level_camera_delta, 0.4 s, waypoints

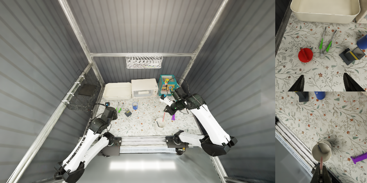R 214 589 287, -39 91 18, 70 16 69, 6. L -237 674 306, -11 71 69, 99 -1 17, 61. Camera 882, -1 77 63, 100 1 0

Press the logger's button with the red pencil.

R501522500501499500494 L500500500500500500499
